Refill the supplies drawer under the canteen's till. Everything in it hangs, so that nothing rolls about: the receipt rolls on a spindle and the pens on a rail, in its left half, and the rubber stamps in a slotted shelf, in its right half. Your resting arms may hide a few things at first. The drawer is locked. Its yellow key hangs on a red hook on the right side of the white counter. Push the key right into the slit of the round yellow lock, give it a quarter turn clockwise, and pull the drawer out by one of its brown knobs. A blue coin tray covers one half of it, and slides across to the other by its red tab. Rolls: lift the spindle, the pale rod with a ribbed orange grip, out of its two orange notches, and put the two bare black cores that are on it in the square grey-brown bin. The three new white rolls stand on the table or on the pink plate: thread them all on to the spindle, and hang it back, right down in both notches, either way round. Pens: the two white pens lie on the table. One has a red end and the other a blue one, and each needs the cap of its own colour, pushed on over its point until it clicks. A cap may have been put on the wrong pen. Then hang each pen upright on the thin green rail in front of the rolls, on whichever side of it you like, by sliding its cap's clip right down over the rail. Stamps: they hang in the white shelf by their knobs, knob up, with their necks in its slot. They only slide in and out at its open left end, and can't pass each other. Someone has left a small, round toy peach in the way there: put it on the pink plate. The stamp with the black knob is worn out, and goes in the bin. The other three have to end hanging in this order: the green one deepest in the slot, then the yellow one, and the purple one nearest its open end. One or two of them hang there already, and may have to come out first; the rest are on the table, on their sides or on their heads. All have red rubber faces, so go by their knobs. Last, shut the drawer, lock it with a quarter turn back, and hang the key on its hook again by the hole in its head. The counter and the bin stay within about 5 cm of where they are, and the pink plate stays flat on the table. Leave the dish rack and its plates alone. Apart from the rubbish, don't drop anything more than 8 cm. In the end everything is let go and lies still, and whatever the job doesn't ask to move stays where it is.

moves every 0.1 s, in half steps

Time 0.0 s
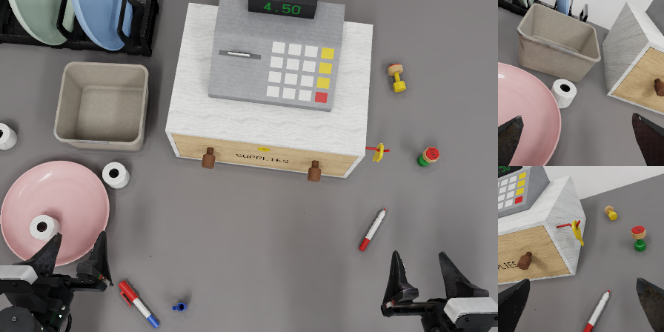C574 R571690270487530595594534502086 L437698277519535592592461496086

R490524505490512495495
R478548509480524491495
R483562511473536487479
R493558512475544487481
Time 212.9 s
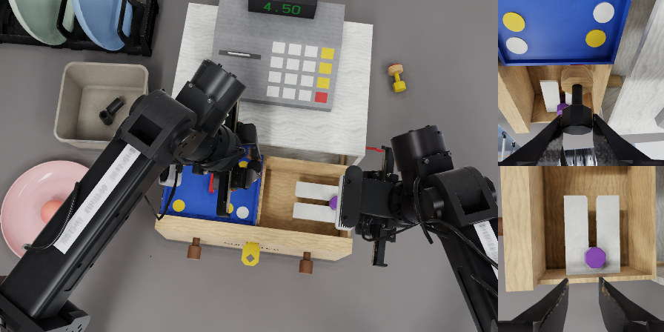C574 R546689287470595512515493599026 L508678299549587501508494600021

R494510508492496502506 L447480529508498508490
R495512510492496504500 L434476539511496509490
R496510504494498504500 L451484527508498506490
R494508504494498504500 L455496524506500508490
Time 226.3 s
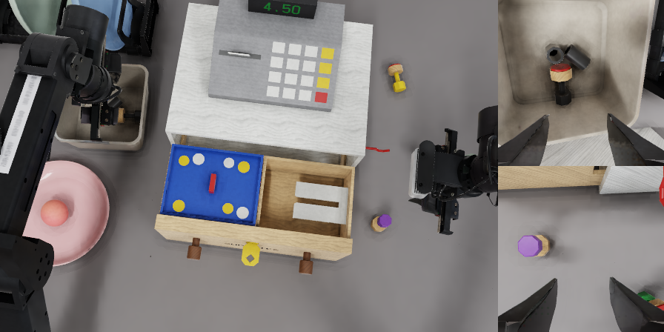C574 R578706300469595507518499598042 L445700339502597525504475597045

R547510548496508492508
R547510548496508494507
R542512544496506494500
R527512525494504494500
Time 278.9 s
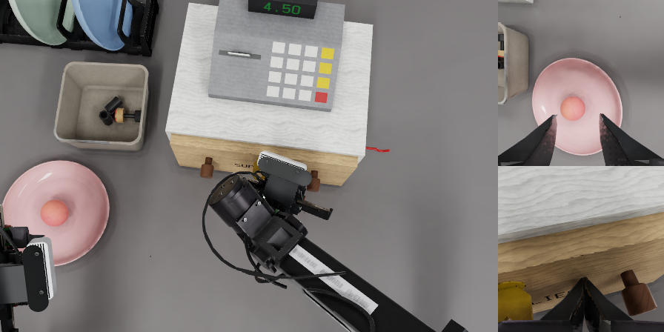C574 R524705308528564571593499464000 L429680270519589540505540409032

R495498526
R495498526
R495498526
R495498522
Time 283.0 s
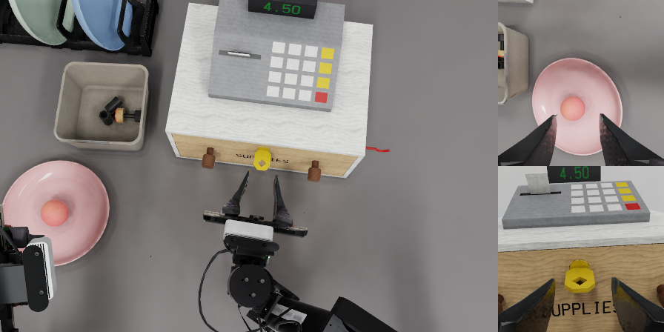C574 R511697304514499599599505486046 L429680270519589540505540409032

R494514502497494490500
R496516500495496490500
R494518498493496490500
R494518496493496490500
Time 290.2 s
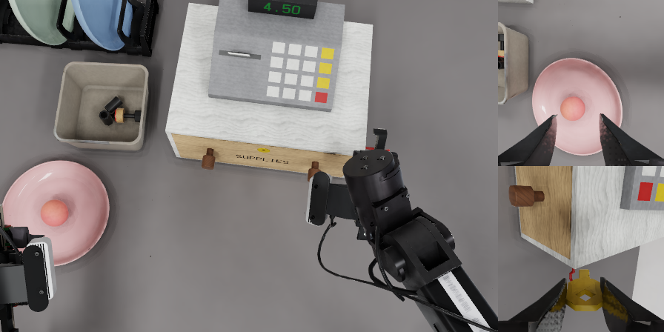C574 R551681305509577564506436576027 L429680270519589540505540409032

R545490514476502501490
R551498521468500504490
R547494518478502501490
R543508514476500501490
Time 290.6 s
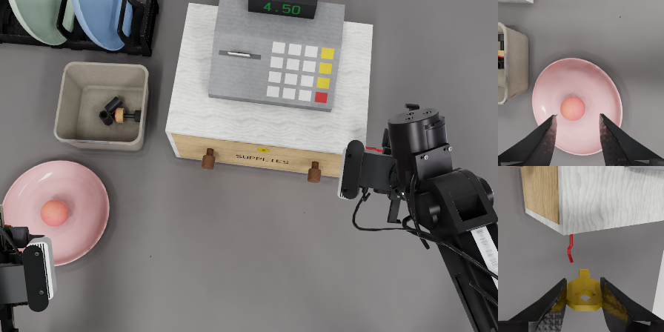C574 R560681308507587549509451587027 L429680270519589540505540409032

R543520518470498504490
R541516516478500501490
R534528508476500499490
R531538512470498504490
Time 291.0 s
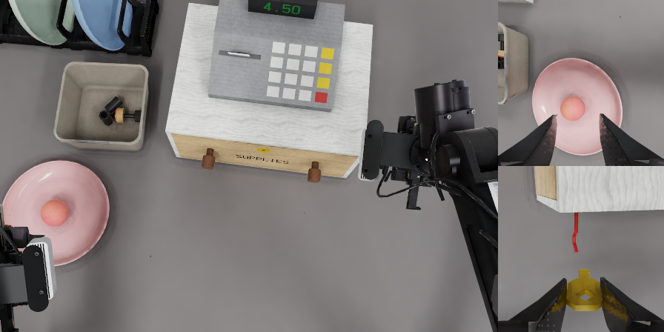C574 R567687312504594533510467594027 L429680270519589540505540409032

R524534509478500501490
R522534501478500499490
R512530503480498499490
R512538505478500501490
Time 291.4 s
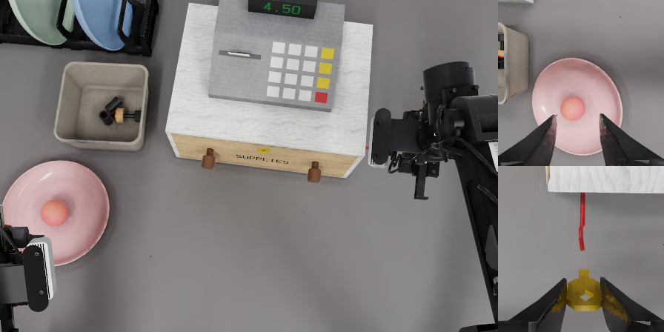C574 R572695313501598517511483598027 L429680270519589540505540409032

R514526499484500499490
R498516500488500499490
R488512503492500498490
R482514501492498498490
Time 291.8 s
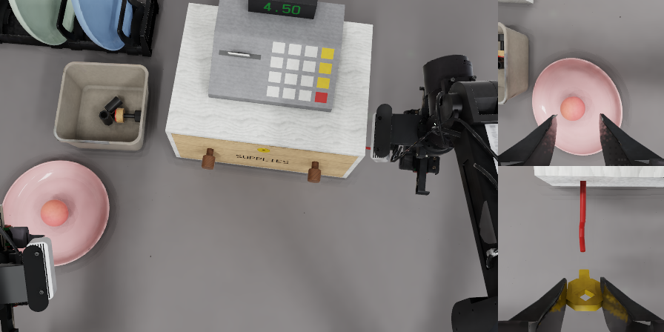C574 R573699314500600510512490599027 L429680270519589540505540409032

R486510499492500498490
R488508501494500498490
R488508501494500496490
R486508501494500496490
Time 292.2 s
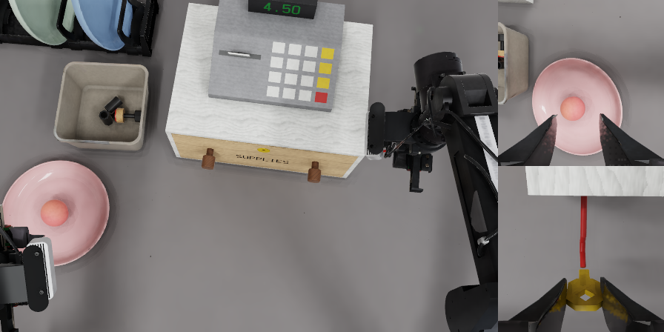C574 R571701314499600506512495599027 L429680270519589540505540409032

R488506499494502496490
R494502498
R498498498
R498496498
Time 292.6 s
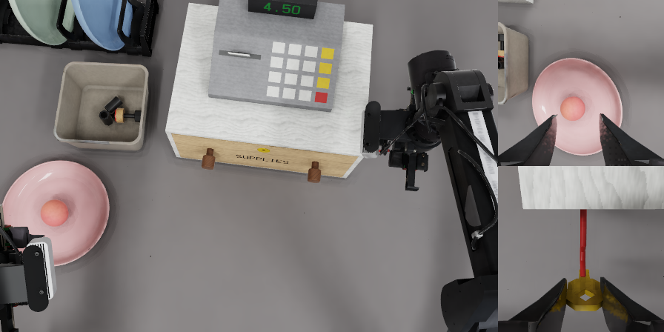C574 R570702314500600503512497599027 L429680270519589540505540409032

R498496498
R498496498
hold
hold
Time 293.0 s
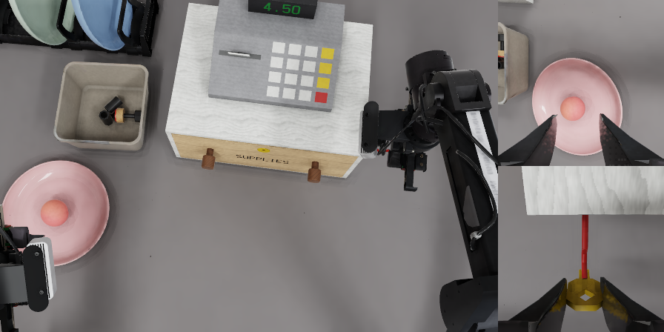C574 R569702314500600503512497599027 L429680270519589540505540409032

hold
hold
hold
hold
R488498501
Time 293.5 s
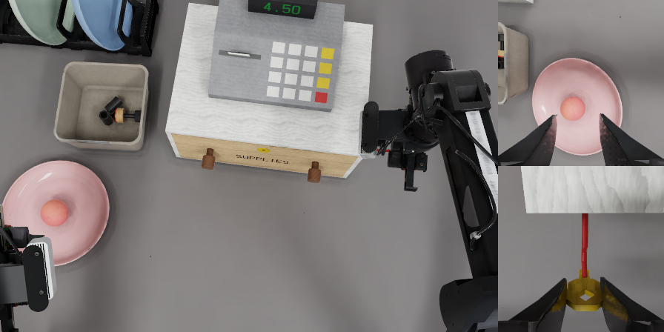C574 R569702314501600503513497599027 L429680270519589540505540409032

R476498501
R480500501
R486502501
R488502501
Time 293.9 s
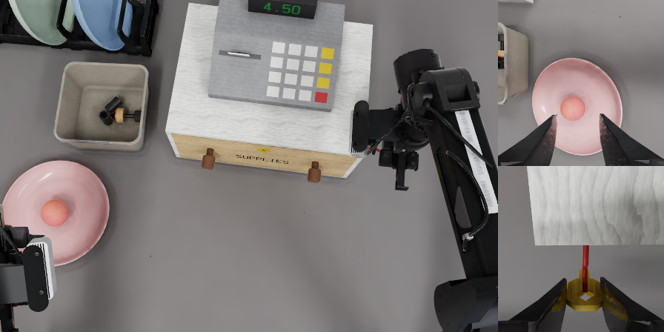C574 R566701314501600504512496599027 L429680270519589540505540409032

R492504500
R492506500
R492506502
R490508503
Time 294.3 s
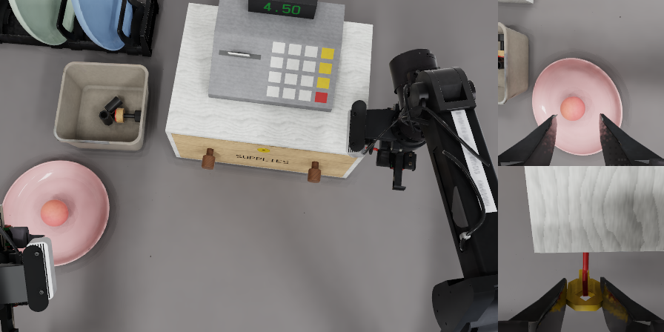C574 R565702314502600503513496599027 L429680270519589540505540409032

R488510503
R486512503
R484514501
R482516501
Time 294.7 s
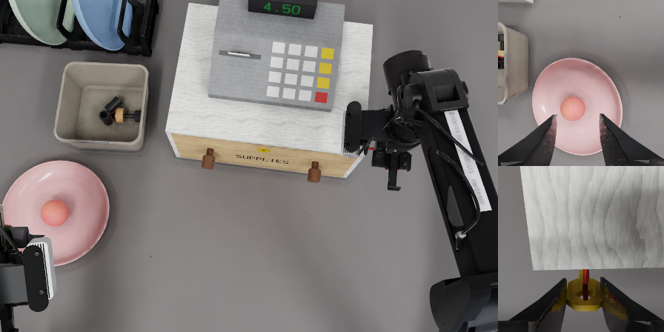C574 R563703315502600503513496599027 L429680270519589540505540409032

R486512501
R492508500
R498506502
R498506502
R498506500
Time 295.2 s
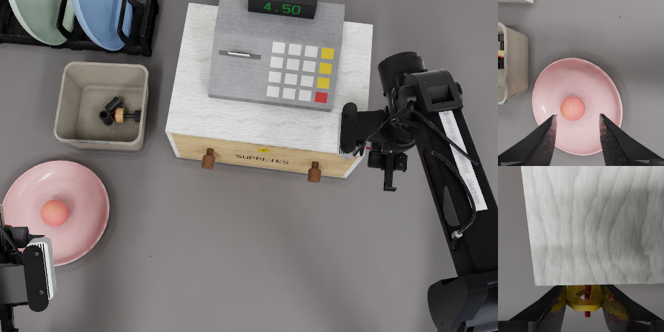C574 R562704315502600503512497599027 L429680270519589540505540409032

R498504500
hold
hold
hold
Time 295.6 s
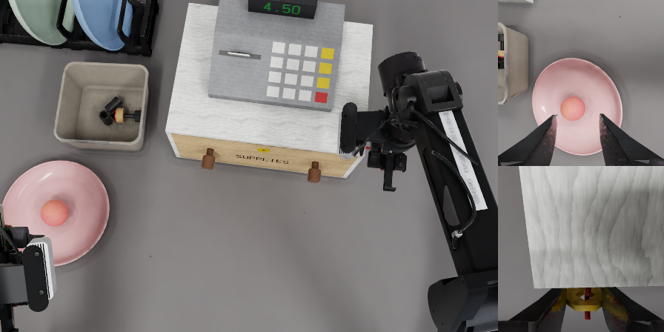C574 R562704315501600503512497599027 L429680270519589540505540409032

hold
R500502500500500502525
R500500500500500502525
R500500500500498500521
hold
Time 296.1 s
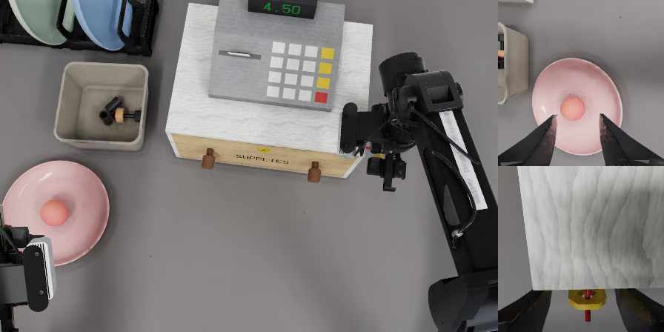C574 R562705315501600503513497599051 L429680270519589540505540409032

hold
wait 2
R500470500
R500440498
R515426473
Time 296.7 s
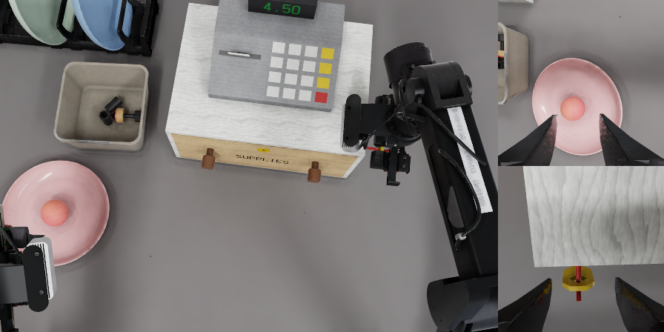C574 R562697315500600505512495599051 L429680270519589540505540409032

R527432451
R533450446
R532466456
R524484465
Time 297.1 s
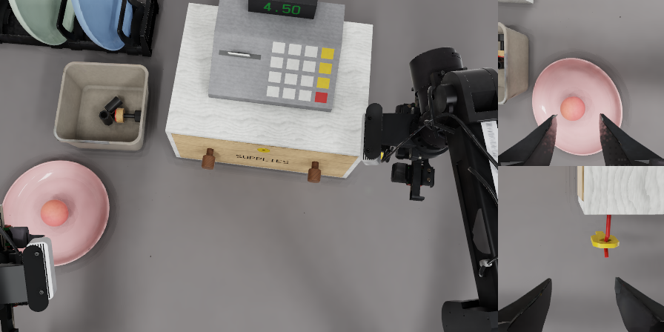C574 R567689307501600503513497599051 L429680270519589540505540409032

R519490473
R513488479
R511490483
R509492486
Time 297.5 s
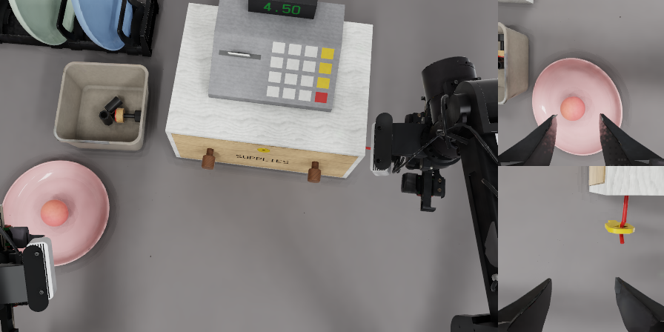C574 R570687303501600502512497599051 L429680270519589540505540409032

R509492487
R509490487
R509492486
R505494490
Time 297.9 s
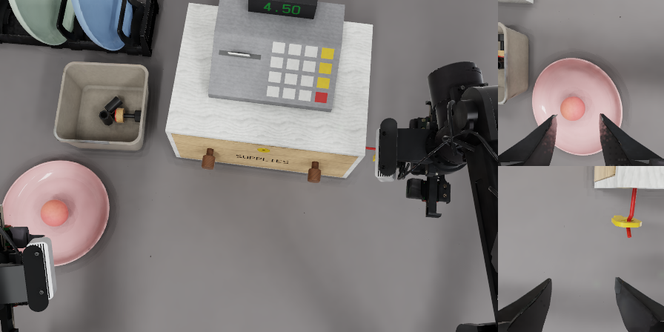C574 R571686301501600503512497599051 L429680270519589540505540409032

R504496496
R502496498
R500496498
hold
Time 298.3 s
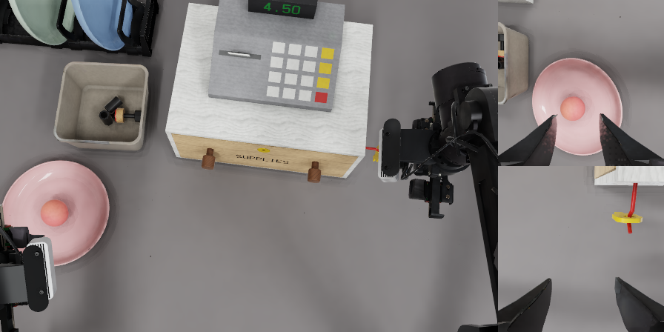C574 R572686301501600503512497599051 L429680270519589540505540409032

hold
hold
hold
hold
hold
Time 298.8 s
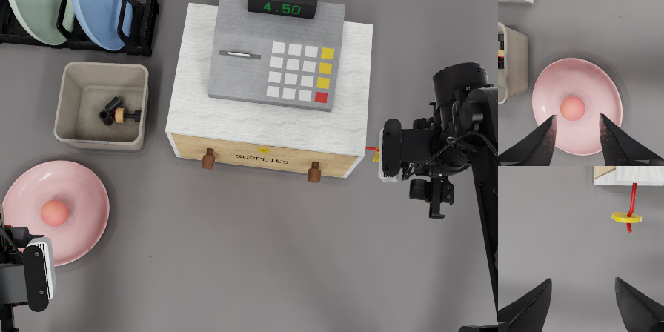C574 R572686301501600503512497599051 L429680270519589540505540409032

hold
hold
hold
hold
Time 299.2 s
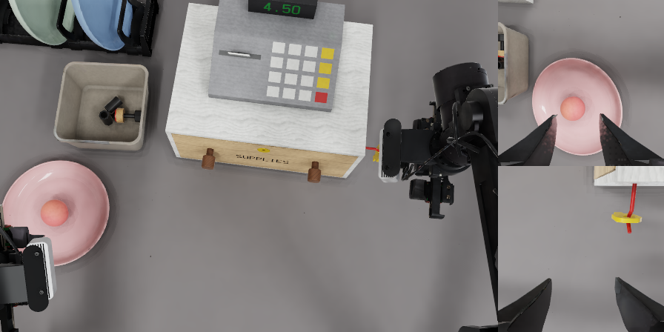C574 R571686301501600503512497599051 L429680270519589540505540409032

hold
hold
hold
hold
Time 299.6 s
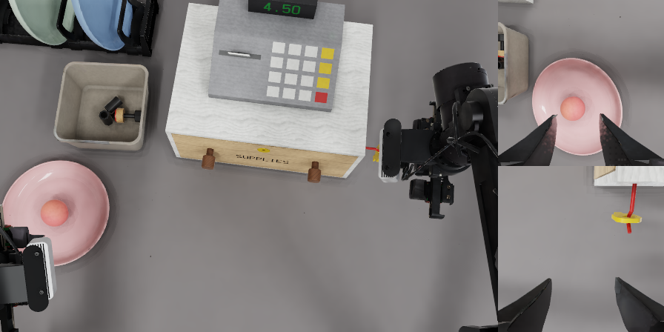C574 R571686301501600503512497599051 L429680270519589540505540409032

done
